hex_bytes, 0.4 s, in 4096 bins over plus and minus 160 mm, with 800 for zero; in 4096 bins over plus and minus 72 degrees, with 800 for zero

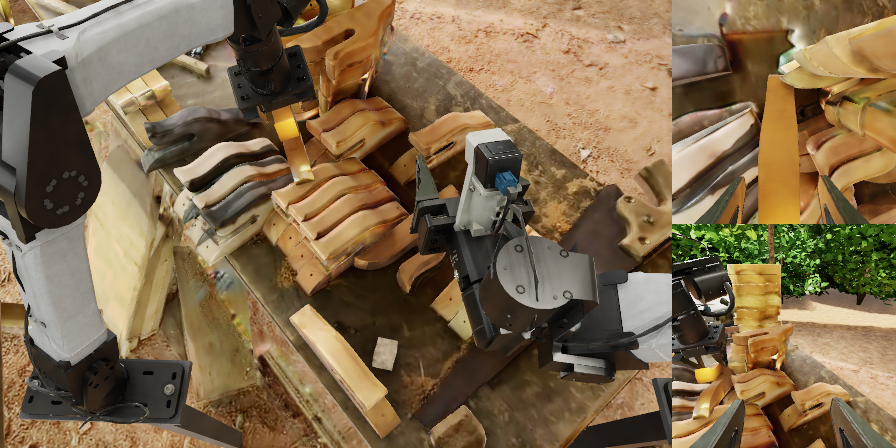R 114 417 298, -15 1 99, 99 -2 15, 62. L -87 537 481, 7 97 23, 95 -14 28, 54. Camera 657, -2 88 47, 100 2 0

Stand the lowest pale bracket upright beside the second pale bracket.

8008008008008008005148308327C97EF80B7FF681
